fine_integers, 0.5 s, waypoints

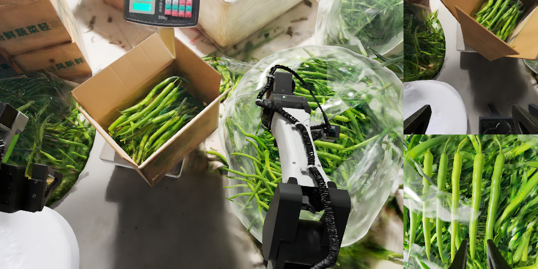R 498 -206 258, 23 -54 -81, -96 0 -28, 24. L 216 308 491, 45 -3 -89, 1 -100 3, 94. Camera 140 -4 932, 42 8 -90, 19 -98 0
49773,-20650,25778,18991,-20650,8639,2424,21631,30776,49115,30256,235,7235,9400

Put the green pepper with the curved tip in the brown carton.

47929,-24749,21587,17001,-21169,7990,2452,21640,30778,49112,30249,230,7240,9400
